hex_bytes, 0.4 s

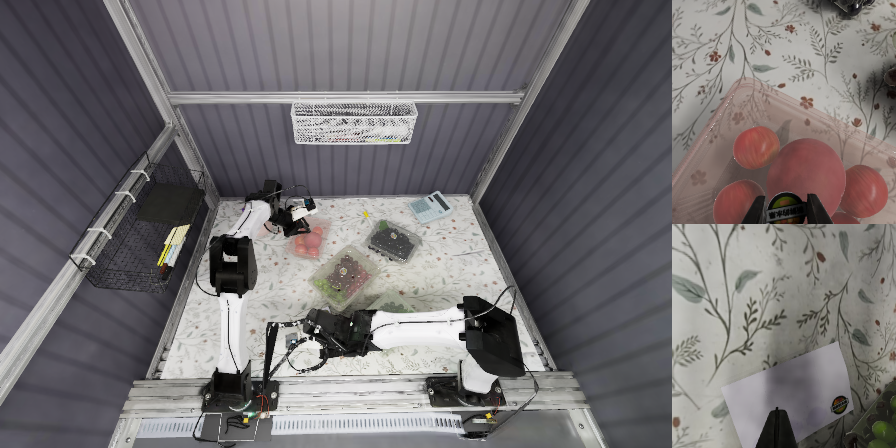R -55 805 251, -44 85 27, -9 -35 93, 0. L -111 783 625, 65 73 20, 27 2 -96, 23. Camera 879, 0 77 64, 100 0 0

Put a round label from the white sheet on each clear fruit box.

800800800800800800FFF8018007FE7F48017FAE26
